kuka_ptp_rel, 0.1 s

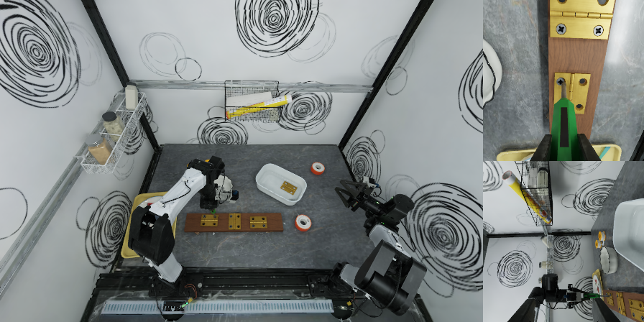R joints -40 70 29 43 -83 92, 298 -327 251, 71 71 0, -1 1 -100, 49. L joints -24 96 83 -78 1 63, 265 182 143, -2 -2 -100, -100 -6 2, 21. Camera -122 74 900, 64 -2 -77, 0 -100 2

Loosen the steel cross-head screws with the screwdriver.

R: GRIP(49.2)
L: PTP_REL {A1 -0.10, A2 0.15, A3 0.21, A4 -0.16, A5 -0.11, A6 -0.09}
L: GRIP(0.0)
